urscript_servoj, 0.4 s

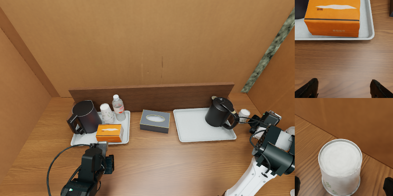R joints -41 125 74 19 12 6, 405 -660 86, 49 -71 -51, -82 -57 1, 87. L joints -10 33 28 -41 -8 -7, 216 233 153, 71 1 -70, 1 -100 0, 54. Camera -43 31 820, 69 0 -73, -2 -100 -2
servoj([-0.7177, 2.1756, 1.2966, 0.3280, 0.2049, 0.1094]) # right
rq_move(2) # right
servoj([-0.1783, 0.5750, 0.4892, -0.7071, -0.1357, -0.1291]) # left
rq_move(98) # left

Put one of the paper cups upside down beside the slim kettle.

servoj([-0.7414, 2.3780, 1.5156, 0.2904, 0.1781, 0.0913]) # right
rq_move(0) # right
rq_move(97) # left
